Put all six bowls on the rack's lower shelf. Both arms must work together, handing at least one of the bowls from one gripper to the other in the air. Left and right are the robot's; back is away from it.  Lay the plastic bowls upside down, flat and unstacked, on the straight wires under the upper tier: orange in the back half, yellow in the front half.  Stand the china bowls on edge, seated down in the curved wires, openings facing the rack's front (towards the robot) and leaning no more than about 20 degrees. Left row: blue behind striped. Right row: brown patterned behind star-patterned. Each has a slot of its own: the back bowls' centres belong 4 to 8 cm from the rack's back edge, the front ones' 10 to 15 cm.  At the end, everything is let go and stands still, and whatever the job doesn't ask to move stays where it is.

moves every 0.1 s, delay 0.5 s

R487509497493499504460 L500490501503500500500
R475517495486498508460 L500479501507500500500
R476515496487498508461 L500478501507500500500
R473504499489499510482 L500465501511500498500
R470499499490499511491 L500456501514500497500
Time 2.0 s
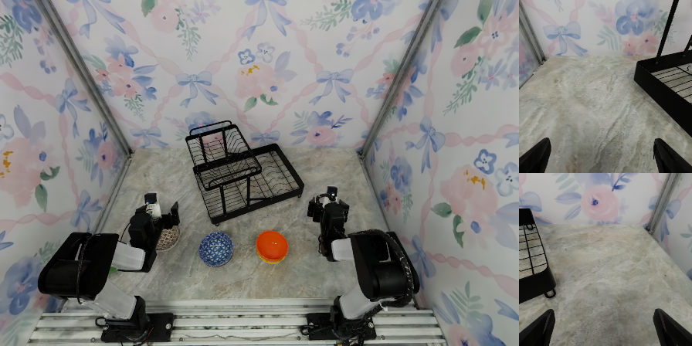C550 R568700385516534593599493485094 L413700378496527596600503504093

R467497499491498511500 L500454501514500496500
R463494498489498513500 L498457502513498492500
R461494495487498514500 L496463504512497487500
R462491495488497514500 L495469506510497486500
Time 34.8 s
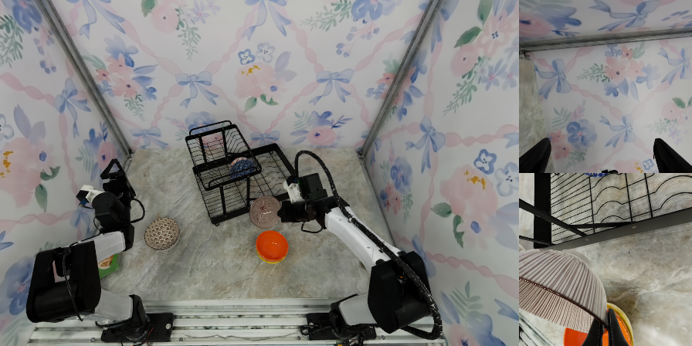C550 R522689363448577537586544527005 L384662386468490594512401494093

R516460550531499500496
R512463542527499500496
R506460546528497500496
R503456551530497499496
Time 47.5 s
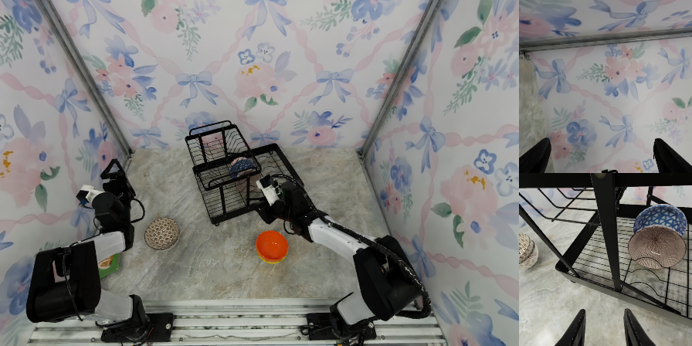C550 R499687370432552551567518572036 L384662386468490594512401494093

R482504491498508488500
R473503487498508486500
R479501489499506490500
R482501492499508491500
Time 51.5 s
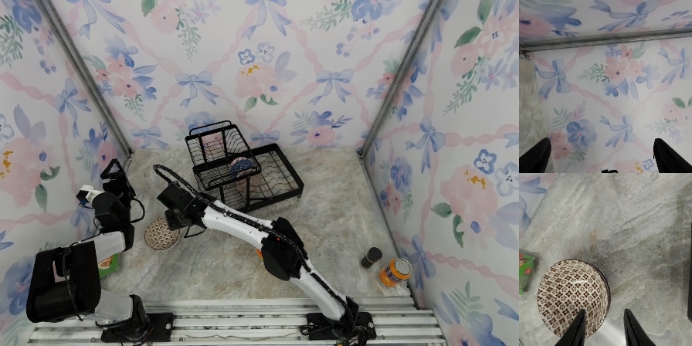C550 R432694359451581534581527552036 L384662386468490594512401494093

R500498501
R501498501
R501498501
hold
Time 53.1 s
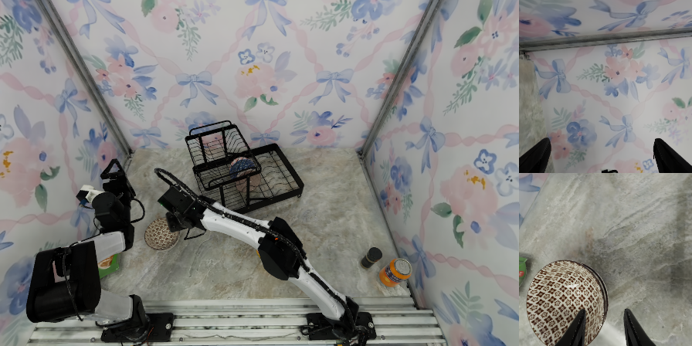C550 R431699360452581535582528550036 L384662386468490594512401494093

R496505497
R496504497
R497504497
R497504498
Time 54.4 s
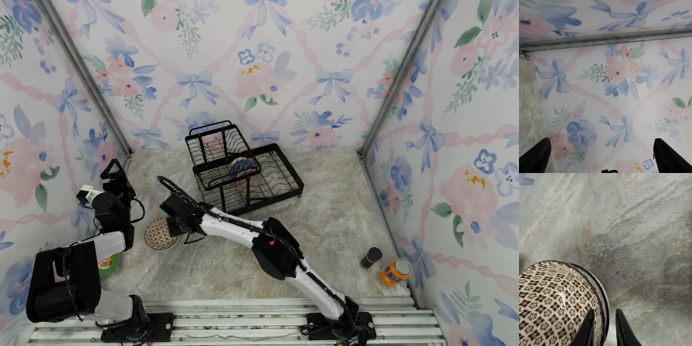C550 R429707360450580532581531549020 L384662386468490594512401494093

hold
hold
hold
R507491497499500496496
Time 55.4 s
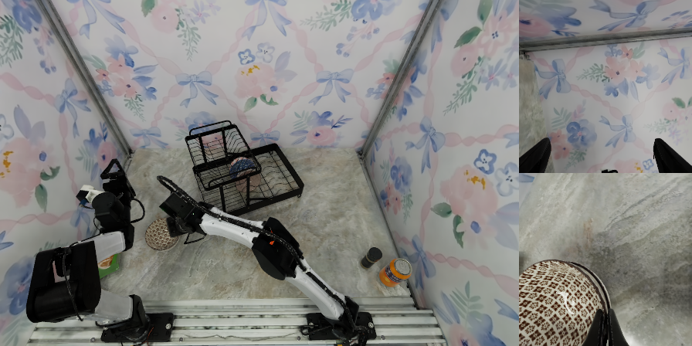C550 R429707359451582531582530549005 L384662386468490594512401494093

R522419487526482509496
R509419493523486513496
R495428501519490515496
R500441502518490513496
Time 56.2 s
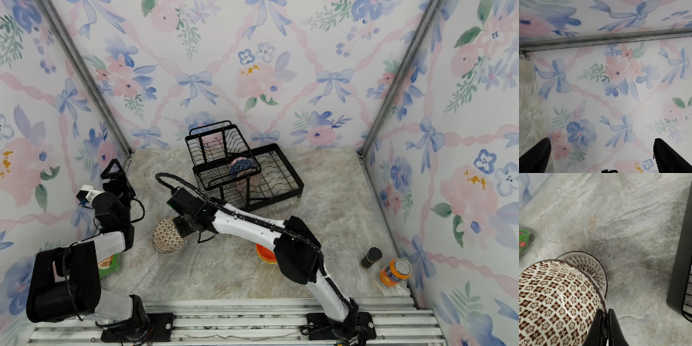C550 R439690355449579534573518566005 L384662386468490594512401494093

R530438509522486512496
R533445510522486510496
R532451508522485509496
R533454507522485508496
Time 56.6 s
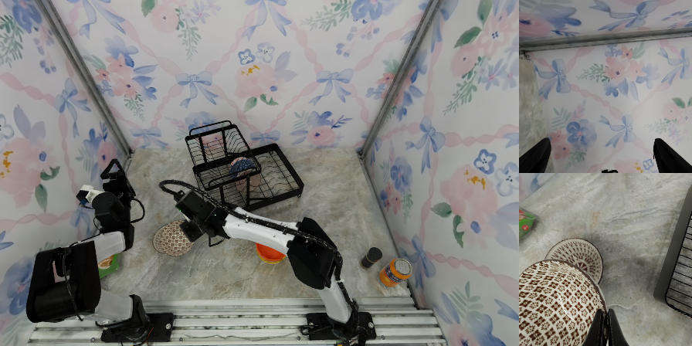C550 R446689351448578534565510575005 L384662386468490594512401494093

R520457505518488509496
R520457506519488509496
R523458507520487509496
R533460507521487507496
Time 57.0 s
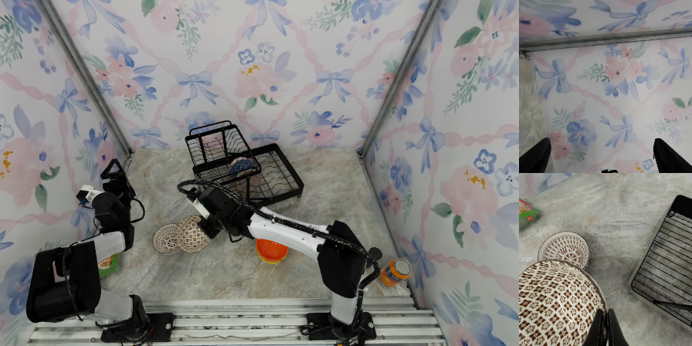C550 R459682353443573538556500583005 L384662386468490594512401494093

R525460507519489508496
R522459507521489508496
R523461507522488507496
R531464508523487506496
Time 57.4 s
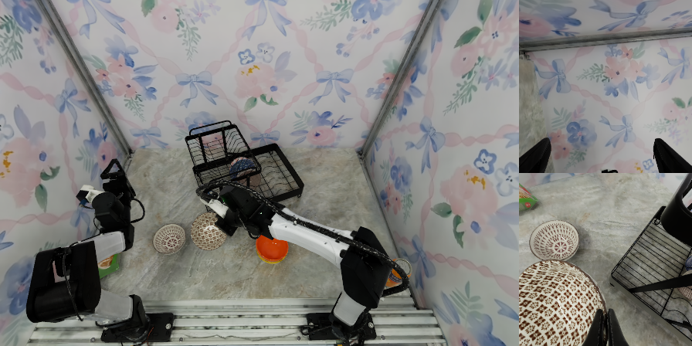C550 R471678354440569540545489588005 L384662386468490594512401494093

R523465508520490507496
R521464509521490507496
R522465509522489506496
R529466511523489505496
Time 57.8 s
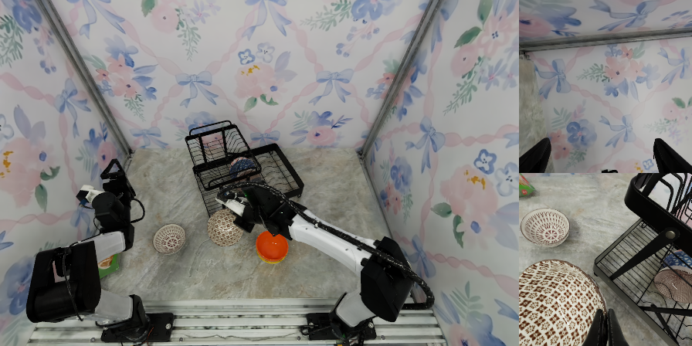C550 R483676356437565542538478590005 L384662386468490594512401494093

R523466510521491505496
R521466512522491505496
R521468513522491504496
R526471515522492503496
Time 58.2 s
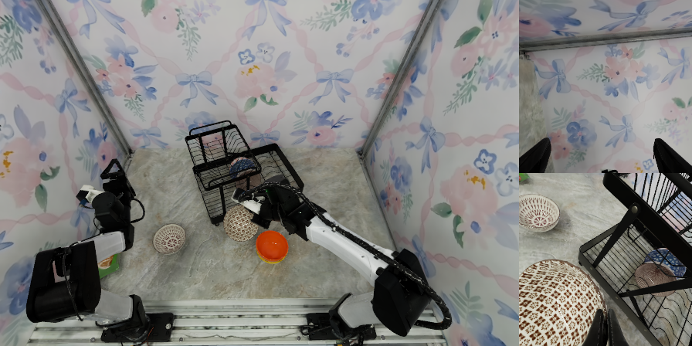C550 R494674360436561546532467589005 L384662386468490594512401494093

R524471515521494503496
R517470513520493503496
R511470511519492503496
R510472511518493503496
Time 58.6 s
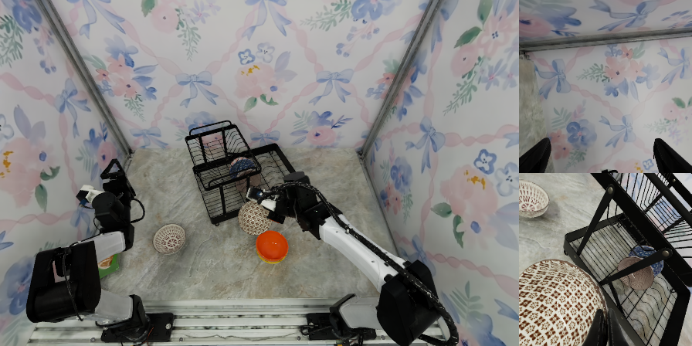C550 R505672365435557550528457586005 L384662386468490594512401494093

R508474511517494503496
R505476509515494503496
R502478507513494503496
R501480507512494503496
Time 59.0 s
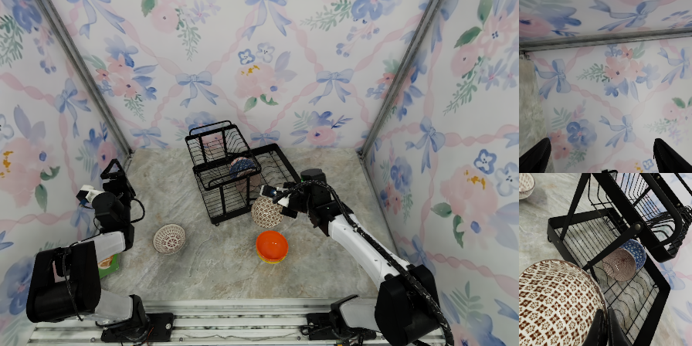C550 R513671370436554554527450582005 L384662386468490594512401494093

R501481507511495503496
R501480508511495503496
R502478508512496503496
R501477508512496503496
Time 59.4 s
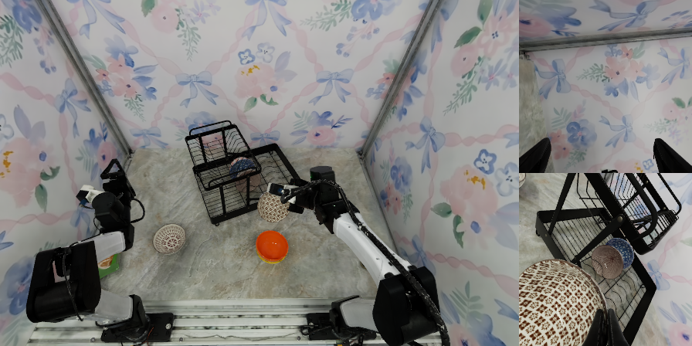C550 R518669373435550557525443578005 L384662386468490594512401494093

R499476506512496503496
R496476505511496503496
R495476504510496504496
R495476504510496504496
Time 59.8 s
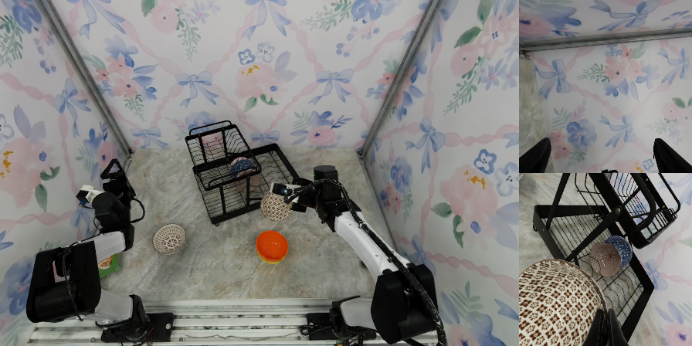C550 R520670375435550557523442578005 L384662386468490594512401494093

R495476503510496504496
R495476504510496504496
R496477503509497504496
R497480503508498503496
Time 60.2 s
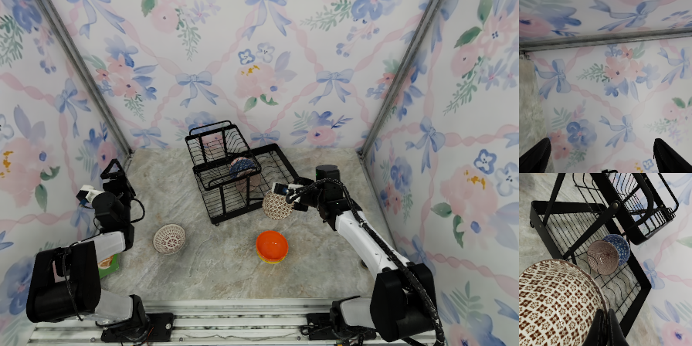C550 R521670376435550558523440577005 L384662386468490594512401494093

R499484502506499502496
R500488501504500501496
R501491500
R500494500
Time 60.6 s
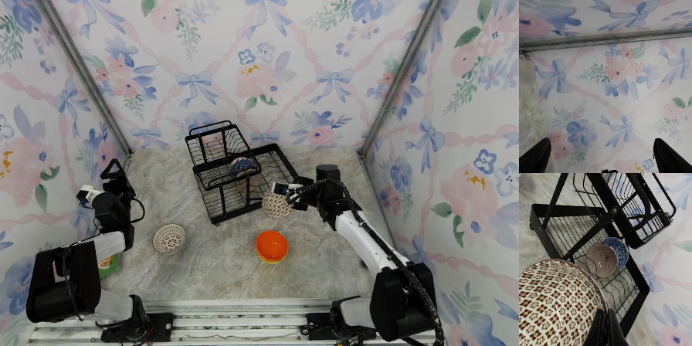C550 R520668376433547558522438575005 L384662386468490594512401494093

R500496500
hold
hold
R500502500
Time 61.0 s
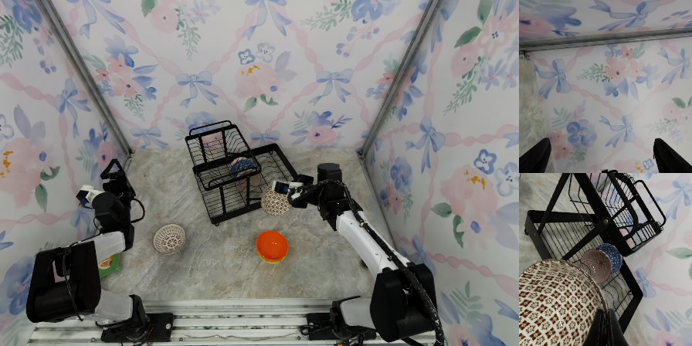C550 R520665377431543559522435573005 L384662386468490594512401494093

R501502500
R501502500
hold
R501502500
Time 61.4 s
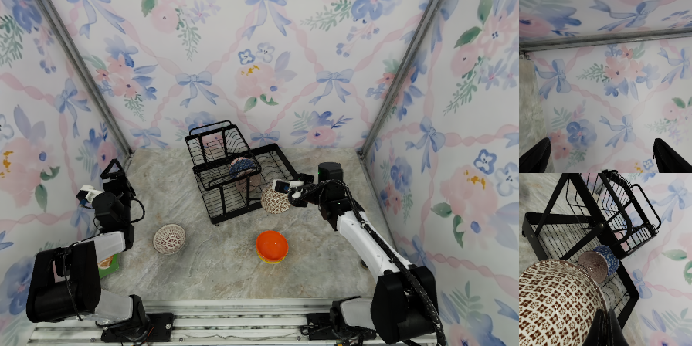C550 R520664377431542560522434572005 L384662386468490594512401494093

R501502500
R500502500
R501502500
hold
R501502500
R502499514507497497496
R504496527514494494496
R506497541519492491496
R505500548521491490496
R501501538518492492496
R497500536518491492496
R495499538519490492496
R496499541520490493496
R496504543520491493496
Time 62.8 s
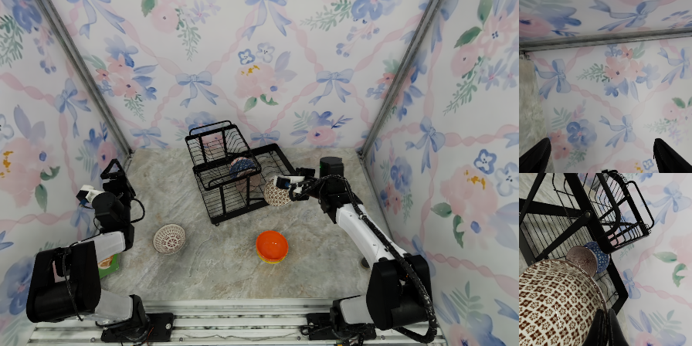C550 R522664387433540563516425564005 L384662386468490594512401494093

R494507542519491493496
R491507545519491493496
R493504532516492495496
R492505531516493495496
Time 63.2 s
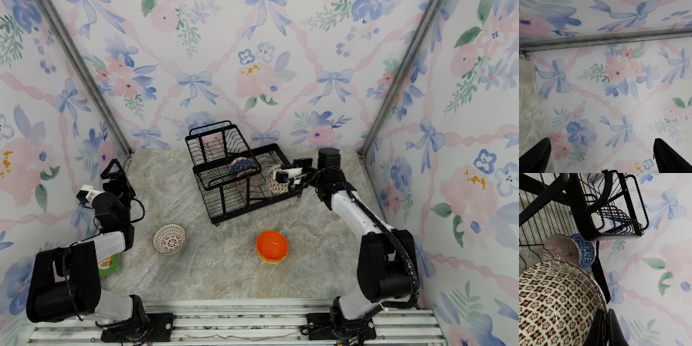C550 R522664397432536564507416555005 L384662386468490594512401494093

R491506533517492495496
R489507542519492495496
R491509532515494496496
R489515528514494496496
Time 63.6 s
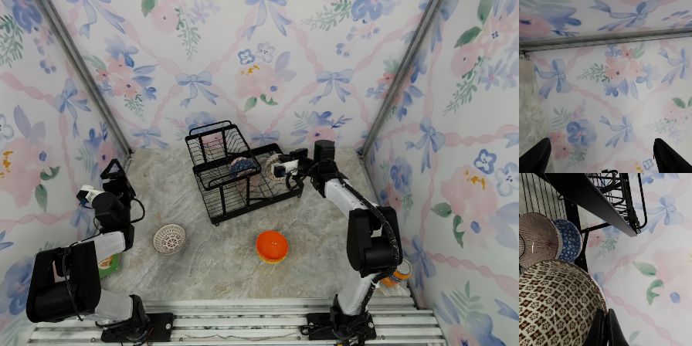C550 R520667412430530565497408540005 L384662386468490594512401494093

R486518527513494496496
R483520535515493497496
R488518524511495497496
R485523520510495498496
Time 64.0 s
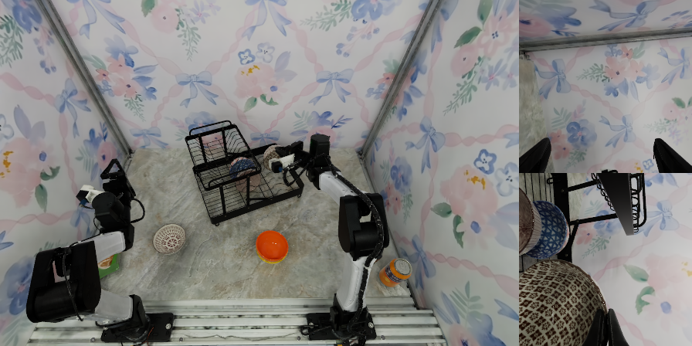C550 R518670423428525565492404527005 L384662386468490594512401494093

R482525519510494498496
R481522521510494498496
R483531516507495498496
R487536510505496499496
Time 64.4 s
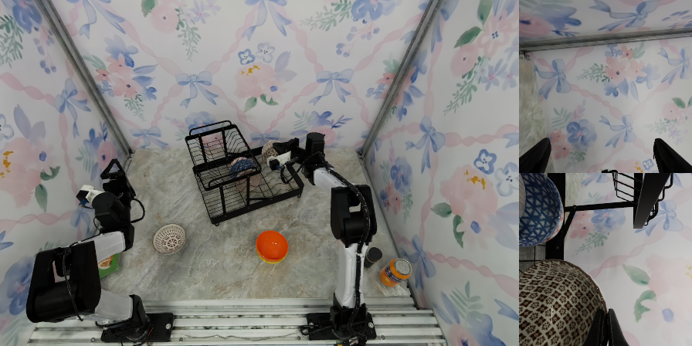C550 R516675433427521565489402518005 L384662386468490594512401494093

R490539507503497499496
R491541504502497499496
R492538502499497499496
R492533500499497498496
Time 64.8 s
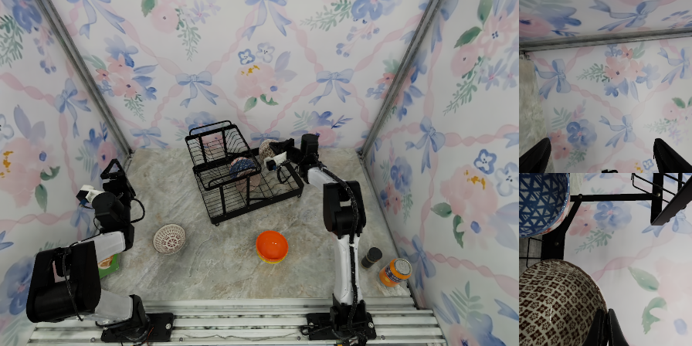C550 R513681439426518565487402513005 L384662386468490594512401494093

R494535498494498497496
R495539495490498496496
R496536494487499495496
R497534492485499494496
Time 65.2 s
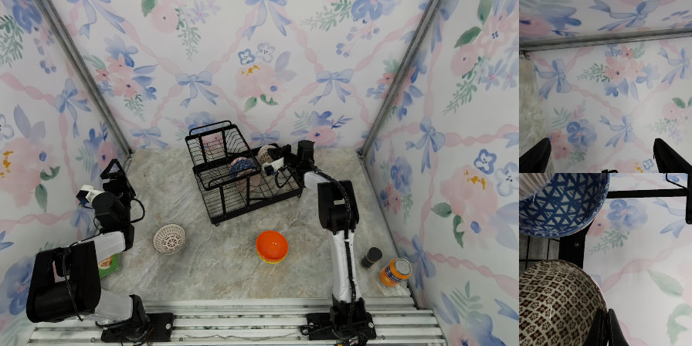C550 R511691441425518564487402512005 L384662386468490594512401494093

R498528492483499494496
R498523492482499493496
R497517494481500493496
R497512495482500493496
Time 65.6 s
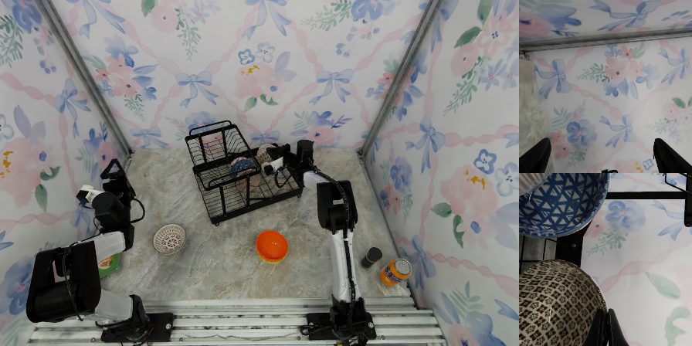C550 R511691442425519563486402512005 L384662386468490594512401494093

R497511495486500494496
R498510495491499496496
R499510495495499498496
R499509496497499499496
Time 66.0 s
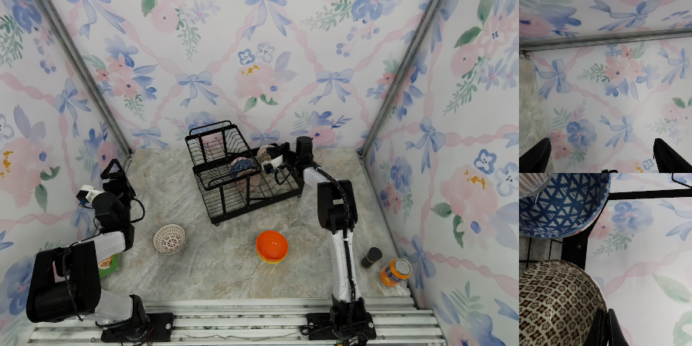C550 R511692442425528560482404521005 L384662386468490594512401494093

R499508497
R499507498
R499506498
R499506498
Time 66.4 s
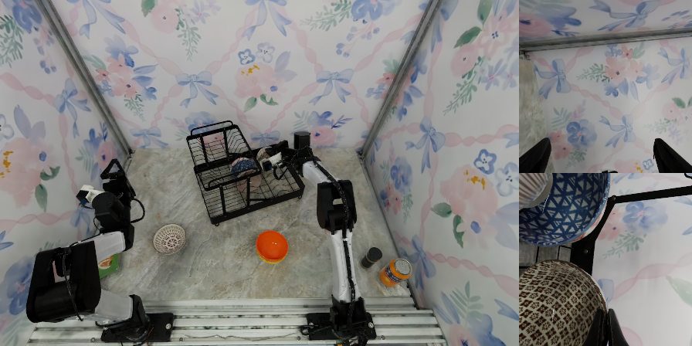C550 R510692442427537558478407531005 L384662386468490594512401494093

R499505499
R499505499
R499505499
R500505499
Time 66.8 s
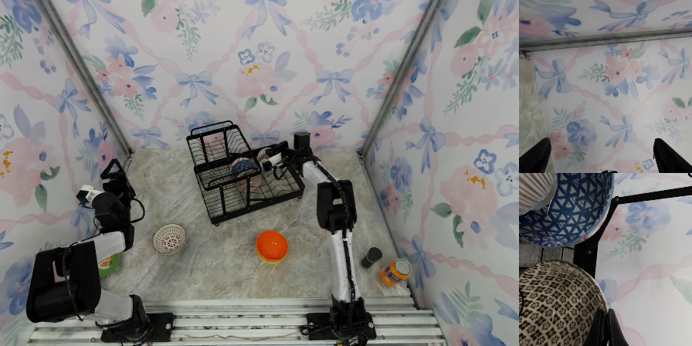C550 R510693441427538557477408532005 L384662386468490594512401494093

R499505499
R499505499
R500504499
R500505499
R499505499
R500504499
R500504499
R500504499
R500504499
R500504499
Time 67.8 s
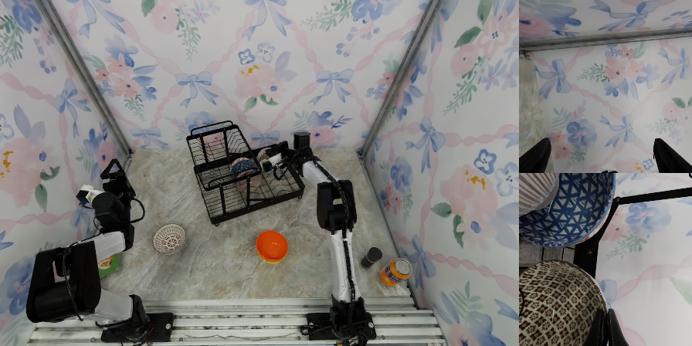C550 R510693441427538557477408532005 L384662386468490594512401494093

R500504499
R500504499
R500504499
R500504499499500500522
R500504499499500500522
R500504499498500500516
R500504499
R500504499
R500503499
R503503495
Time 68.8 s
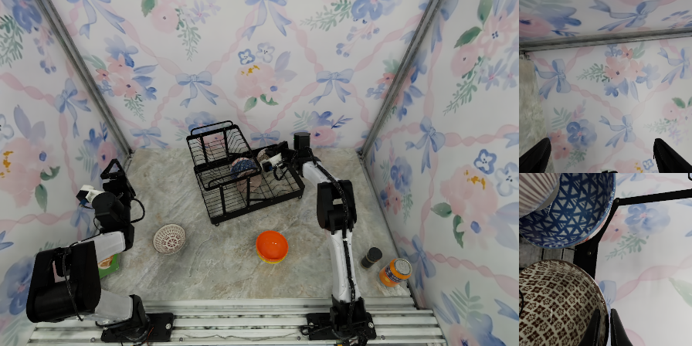C550 R510693441427537557477408530025 L384662386468490594512401494093

R506501491498499500500
R515496486
R522484484502501501500
R526479474498504502510
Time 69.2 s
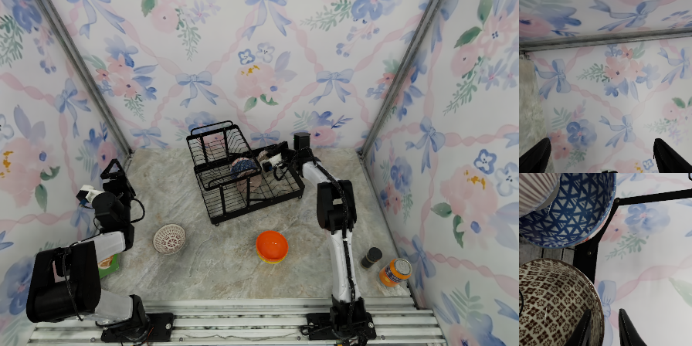C550 R510693441427537557477408531025 L384662386468490594512401494093

R528479466494506502510
R523477467494506503506
R520474465492507504500
R517474463490508504500
